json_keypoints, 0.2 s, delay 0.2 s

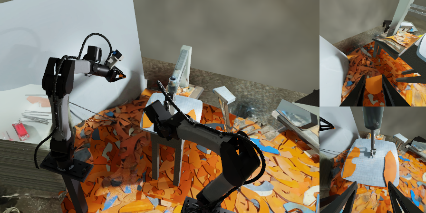R 230 -64 96, 78 17 -60, 23 -97 3, 65. L 496 276 31, 64 -54 -54, -61 -79 6, 35. Camera -572 -317 1003, 67 24 -70, 35 -94 1
{"right": {"points": [136.4, -83.8, 167.8, 220.4, -22.4, 94.4, 239.8, -105.0, 96.7]}, "left": {"points": [418.4, 341.0, 95.7, 478.8, 254.4, 32.5, 512.4, 297.5, 29.3]}}

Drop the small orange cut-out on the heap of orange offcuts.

{"right": {"points": [145.0, -31.9, 140.5, 234.0, 34.2, 78.4, 255.2, -46.9, 79.1]}, "left": {"points": [438.1, 381.6, 109.3, 502.0, 295.5, 50.0, 534.0, 334.0, 49.7]}}
